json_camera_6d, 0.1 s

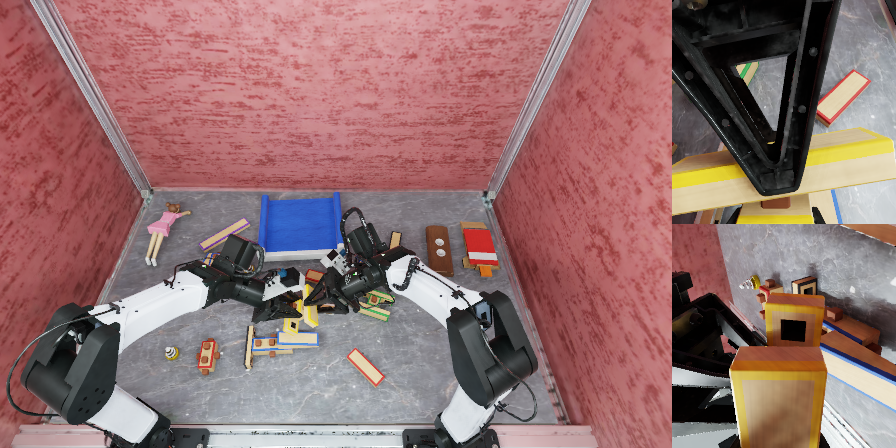R -50 180 815, -83 47 30, 54 58 61, 31. L -88 189 828, 82 40 41, -3 74 -67, 31. Camera 893, 0 -64 -77
{"right": {"position": [-0.050, 0.180, 0.815], "rotation": [-0.117, -0.670, 0.733, 0.542, 0.575, 0.612], "gripper": 0.031}, "left": {"position": [-0.088, 0.189, 0.828], "rotation": [0.572, -0.541, -0.616, -0.029, 0.737, -0.675], "gripper": 0.031}}

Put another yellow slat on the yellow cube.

{"right": {"position": [-0.058, 0.184, 0.807], "rotation": [-0.045, -0.720, 0.692, 0.624, 0.521, 0.583], "gripper": 0.000}, "left": {"position": [-0.077, 0.170, 0.821], "rotation": [0.520, -0.505, -0.689, -0.038, 0.792, -0.609], "gripper": 0.000}}
